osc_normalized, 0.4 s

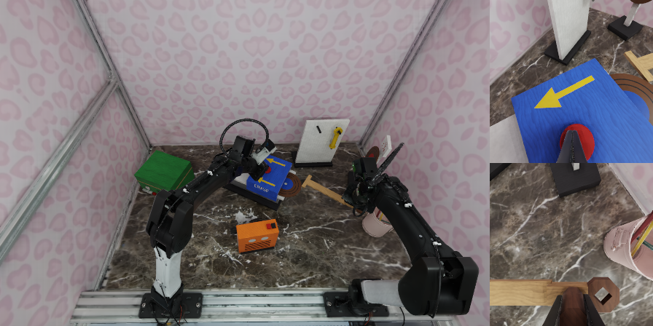R 302 -343 162, 34 -24 -91, -59 -81 -1, 20. L 447 -24 186, 44 -65 -62, -84 -55 -2, 0. Camera -111 64 887, 64 -1 -77, -1 -100 0

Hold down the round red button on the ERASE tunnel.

[0.016, 0.146, -0.001, 0.002, 0.000, 0.123, 1.00, 0.002, 0.002, 0.002, 0.002, -0.012, 0.000, 1.00]
